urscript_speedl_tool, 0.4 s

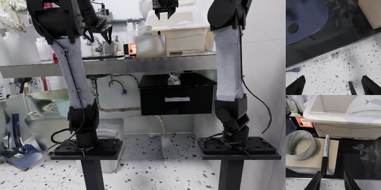R 105 -158 746, 5 49 87, 100 -2 -4, 39. L -189 -68 710, 13 78 61, 91 16 -39, 94. Camera 760, -2 27 96, 100 6 0

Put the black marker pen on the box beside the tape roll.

speedl(in_tool([0.000, -0.001, 0.000, 0.01, -0.01, -0.01]), a=5) # right
rq_move(148) # right
speedl(in_tool([0.000, 0.000, 0.000, 0.00, 0.00, 0.00]), a=5) # left
rq_move(0) # left
